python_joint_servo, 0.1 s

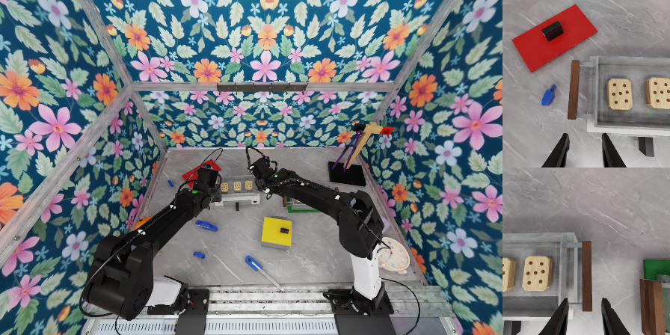R joints 44 118 98 -38 22 35, 415 4 123, 58 5 -81, 6 -100 -2, 31. L joints -17 83 54 -23 -14 -17, 373 234 131, 62 7 -78, 9 -100 -2, 33. Camera -44 63 804, 63 0 -77, 0 -100 0
right.servo_j([0.767, 2.067, 1.703, -0.664, 0.384, 0.612])
right.gripper.move(0.031)
left.servo_j([-0.304, 1.456, 0.943, -0.402, -0.240, -0.304])
left.gripper.move(0.033)

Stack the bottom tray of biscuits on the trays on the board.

right.servo_j([0.764, 2.093, 1.723, -0.680, 0.387, 0.614])
left.servo_j([-0.230, 1.521, 1.008, -0.424, -0.147, -0.225])
left.gripper.move(0.032)
